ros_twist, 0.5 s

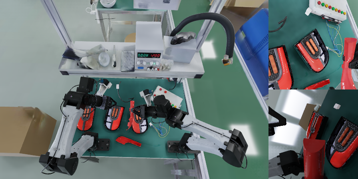R 156 36 224, 21 89 -40, 42 -45 -78, 19. L 178 152 258, 25 -63 -73, -41 -75 51, 36. Camera -147 31 971, 50 1 -86, 2 -100 1

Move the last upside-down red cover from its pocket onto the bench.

right_twist: {linear: {x: 0.013, y: -0.015, z: -0.028}, angular: {x: -0.46, y: 0.10, z: -0.10}}
right_gripper: {position: 0.014}
left_twist: {linear: {x: 0.019, y: 0.069, z: -0.074}, angular: {x: 0.34, y: 0.09, z: 0.18}}
left_gripper: {position: 0.037}
